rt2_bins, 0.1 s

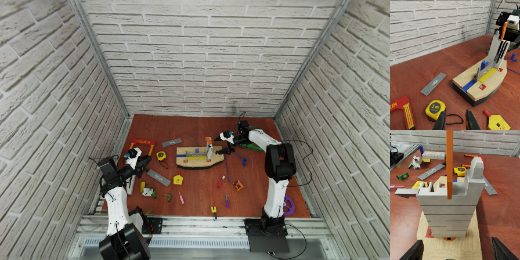R 389 -85 139, -9 93 -37, 99 12 7, 76. L 266 285 207, 74 -64 -23, -65 -76 2, 22. Camera -107 56 915, 62 -1 -79, 1 -100 2

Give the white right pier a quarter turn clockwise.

0 128 128 128 127 128 128 45 128 128 128 129 127 128 193
